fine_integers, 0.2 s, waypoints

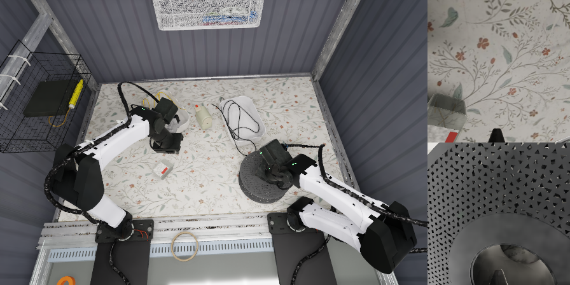R 171 -207 63, 34 16 -93, -42 -85 -30, 0. L 260 117 109, 4 -26 -96, -19 -95 25, 0. Camera -158 -11 871, 51 -1 -86, -5 -100 -1
17144,-20689,6292,-27806,7053,-4287,0,26049,11656,10880,28647,-2711,953,0

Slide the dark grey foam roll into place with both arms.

15960,-18073,5565,-27508,8260,-3940,0,26449,9816,8934,28257,-4865,679,0
